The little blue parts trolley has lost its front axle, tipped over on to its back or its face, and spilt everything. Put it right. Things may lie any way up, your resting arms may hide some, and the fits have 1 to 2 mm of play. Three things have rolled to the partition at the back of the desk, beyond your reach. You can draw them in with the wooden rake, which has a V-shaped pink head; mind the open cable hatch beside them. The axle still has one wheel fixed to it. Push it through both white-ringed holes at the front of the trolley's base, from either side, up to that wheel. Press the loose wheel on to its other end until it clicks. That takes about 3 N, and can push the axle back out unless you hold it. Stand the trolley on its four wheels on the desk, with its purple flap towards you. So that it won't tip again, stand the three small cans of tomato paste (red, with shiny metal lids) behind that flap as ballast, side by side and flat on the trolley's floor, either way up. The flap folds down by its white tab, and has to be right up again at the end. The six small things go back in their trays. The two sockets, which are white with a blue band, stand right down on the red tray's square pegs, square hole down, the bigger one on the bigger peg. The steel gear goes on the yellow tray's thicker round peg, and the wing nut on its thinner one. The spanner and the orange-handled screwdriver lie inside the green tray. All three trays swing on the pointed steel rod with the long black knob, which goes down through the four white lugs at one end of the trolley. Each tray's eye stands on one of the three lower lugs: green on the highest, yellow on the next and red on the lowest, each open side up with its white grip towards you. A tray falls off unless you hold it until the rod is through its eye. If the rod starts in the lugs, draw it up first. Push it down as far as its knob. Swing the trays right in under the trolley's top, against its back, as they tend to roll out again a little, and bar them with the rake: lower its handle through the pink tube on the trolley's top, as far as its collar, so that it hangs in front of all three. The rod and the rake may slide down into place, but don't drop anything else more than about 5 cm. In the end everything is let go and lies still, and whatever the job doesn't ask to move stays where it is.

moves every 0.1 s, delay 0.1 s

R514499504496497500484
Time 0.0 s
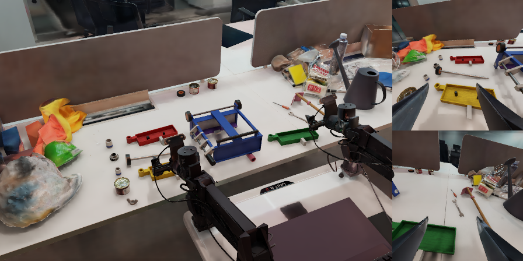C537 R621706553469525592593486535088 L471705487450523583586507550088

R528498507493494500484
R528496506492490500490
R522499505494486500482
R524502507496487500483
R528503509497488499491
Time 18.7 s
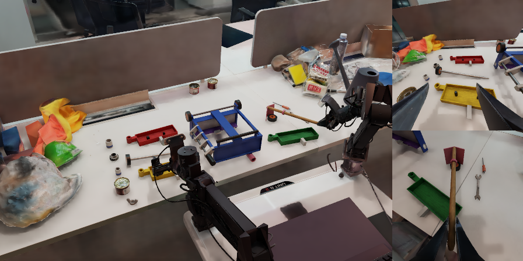C537 R626719550442569543560500580012 L471705487450523583586507550088

R499501498
hold
hold
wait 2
R495489504
R491478508
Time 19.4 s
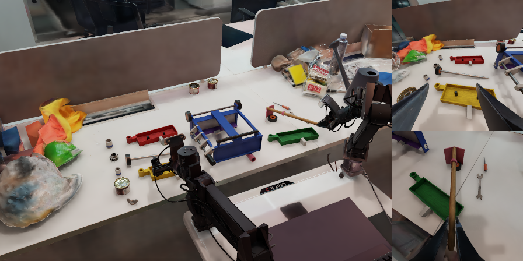C537 R625718549441569542560502580012 L471705487450523583586507550088

R483477515
R476484518500503499490
R474487521500505498490
R474488526502506498490
R473490528502506499490
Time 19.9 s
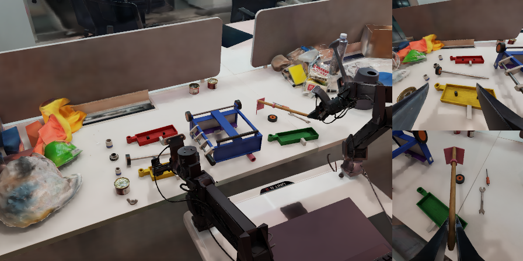C537 R612711555441570541559503581012 L471705487450523583586507550088

R472492528502505499490
R484492521503504499490
R483492521503504499490
R477492523503504499490
R470491528504504500490
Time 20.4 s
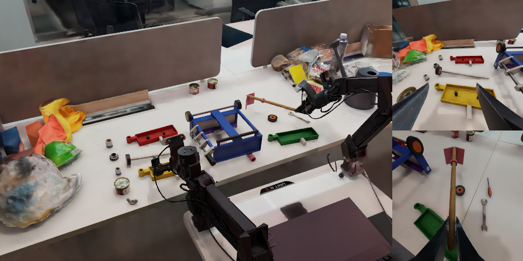C537 R600709563442571541560504580012 L471705487450523583586507550088

R482492522504504500490
R482492522504504500490
R476492524503504499490
R469490528504504500490
R481491521504504500490
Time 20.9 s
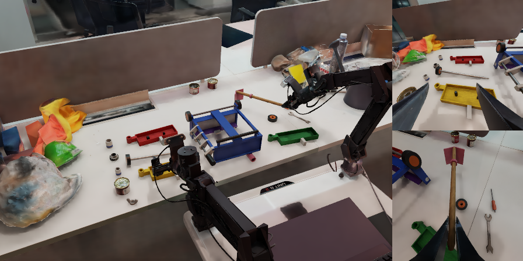C537 R588708571443571542562504579012 L471705487450523583586507550088

R481492521504504500490
R475492524503504500490
R468491527504504500490
R481491521504504500490
R481491521504504500490
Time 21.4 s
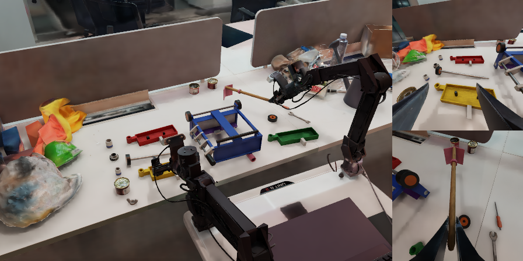C537 R576707578443571543563503578012 L471705487450523583586507550088

R475492524504504500490
R469492527504504500490
R481493519503503500490
R482492520503504500490
R476493523503504500490
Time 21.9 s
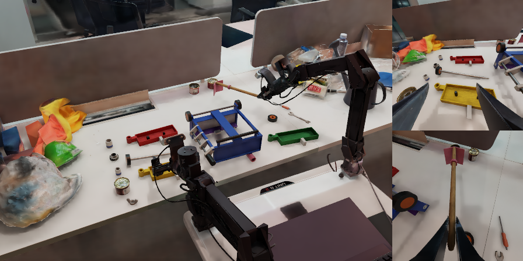C537 R566706585444570544564503577012 L471705487450523583586507550088

R469493526504504500490
R468493526503504500490
R469493526503504500490
R470493526503504500490
R482494518503504500490
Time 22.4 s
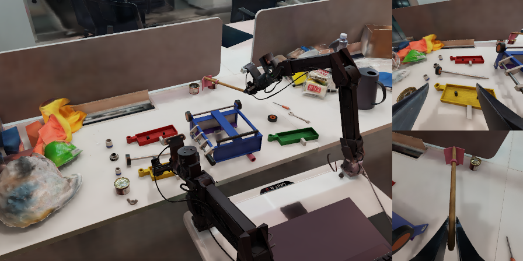C537 R549705595444570545565503576012 L471705487450523583586507550088

R482494518503504500490
R476494522503504499490
R472494524503504500490
R482495517503504500490
R487496515503504500490
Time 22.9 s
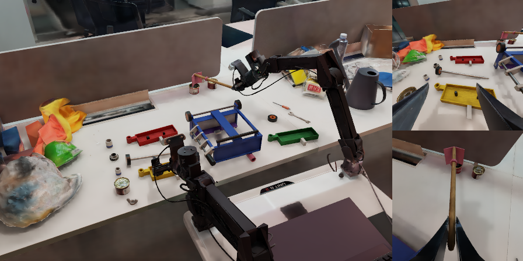C537 R538706602445570546566503575012 L471705487450523583586507550088

R488496516503504499490
R487497515503504500490
R490498512503503500490
R492496512503503500490
R493494511504503500490
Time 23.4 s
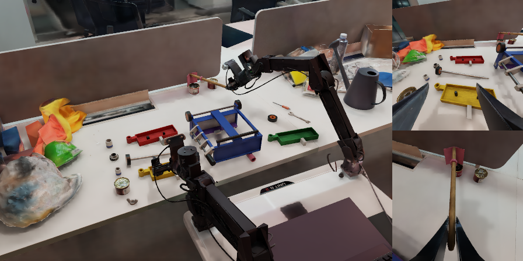C537 R533707606446570546567503574012 L471705487450523583586507550088

R494494510504504500490
R494495510503504500490
R494495510503503500490
R496494510503503500490
R498494508504503500490
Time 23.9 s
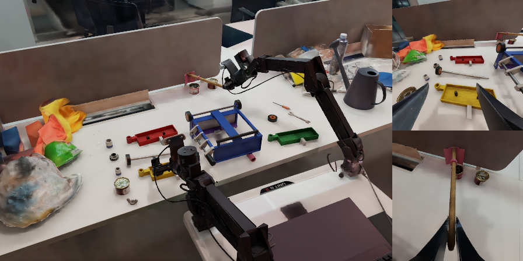C537 R530708608446570546568503573012 L471705487450523583586507550088

R500493507504503500490
R500493506504503500490
R501493507504503500490
R501493507504503500490
R501493507503503500490
R500493505503502501490
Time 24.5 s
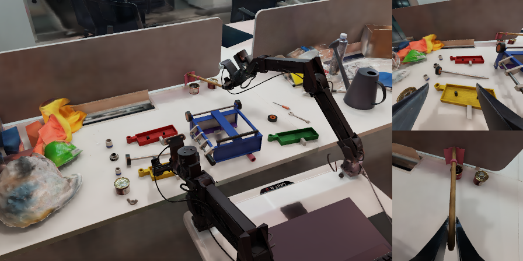C537 R530708609448570548569502572012 L471705487450523583586507550088

R499495503
R500498501
R500497501
R500498500
R500498500
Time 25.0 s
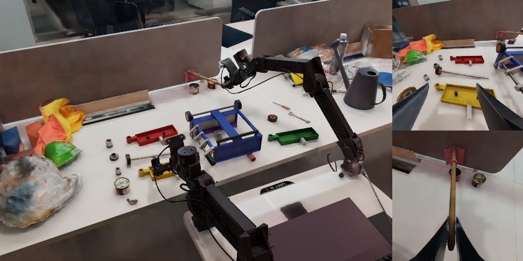C537 R529707609448569550570501572012 L471705487450523583586507550088

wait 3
R500508500
R500517500
R500523500
R500523501
R499524502
R499527502
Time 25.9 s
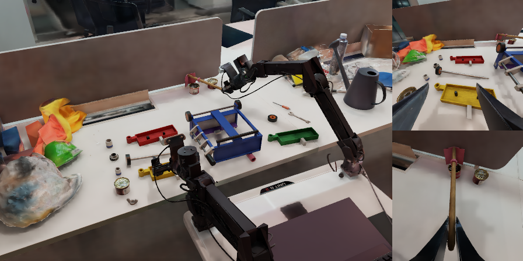C537 R529714609447568551570501572012 L471705487450523583586507550088

R508521498499499499490
R517512495499498499490
R520502494500497499490
R521497494500497500490
R525499494500496499490
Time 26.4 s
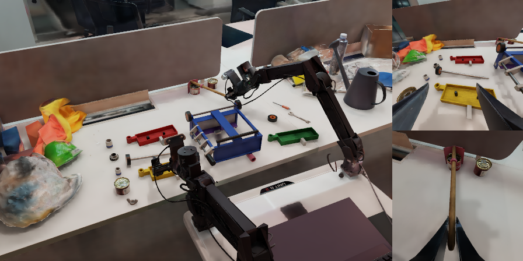C537 R536720606447569549568501573012 L471705487450523583586507550088

R529500493500495499490
R533499494500494499490
R536499494499493499490
R527499496499494500490
R526499495500494500490
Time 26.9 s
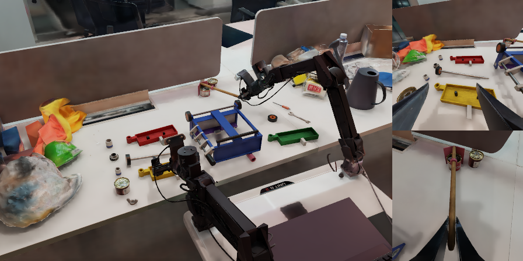C537 R552719604445571545564501577012 L471705487450523583586507550088

R531500493500494499490
R525500493499494499490
R526500494499494499490
R533502492498493499490
R527503491498494499490
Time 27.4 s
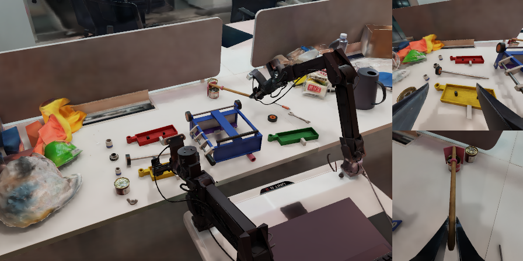C537 R565717602442571541558500582012 L471705487450523583586507550088

R528503493498494499490
R532503491498493498490
R525503490497493499490
R528503491498494499490
R533503490498493499490
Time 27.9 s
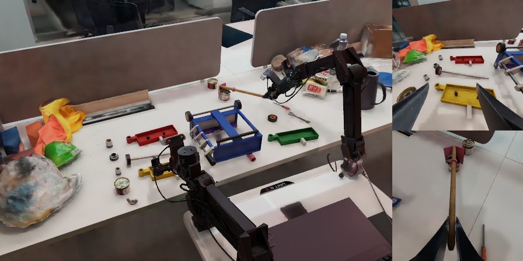C537 R579717601441572537553499585012 L471705487450523583586507550088

R525503489497493499490
R528502490497493499490
R532503489497493499490
R524502488497493500490
R527503489497493500490
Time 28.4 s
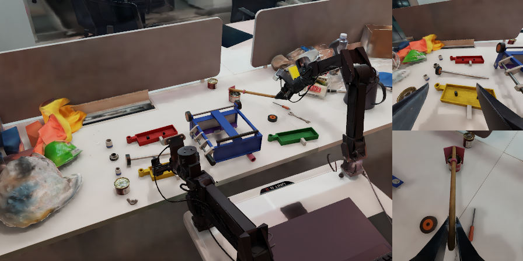C537 R594716598440573533547499588012 L471705487450523583586507550088

R531502488497492500490
R524502487496493501490
R527501489497493500490
R530500489497492500490
R523500489497493501490
